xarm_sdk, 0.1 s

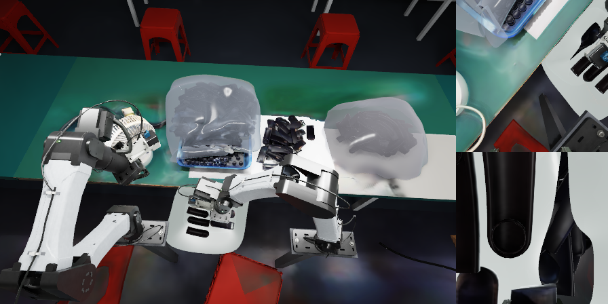R 96 39 -38, 4 15 -99, 99 -10 2, 27. L 137 260 212, 26 -31 -91, -75 -66 0, 41. Camera -154 9 842, 50 1 -87, 5 -100 2
right.set_servo_cartesian([95.9, 39.4, -37.6, 178.7, -9.0, 84.2])
right.set_gripper_position(253)
left.set_servo_cartesian([136.9, 259.9, 211.7, 179.9, -23.8, -48.9])
left.set_gripper_position(377)

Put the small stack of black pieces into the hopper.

right.set_servo_cartesian([91.5, 49.7, -31.8, 179.9, -10.9, 85.6])
right.set_gripper_position(201)
left.set_servo_cartesian([137.0, 259.9, 211.6, 179.8, -23.8, -48.8])
left.set_gripper_position(379)
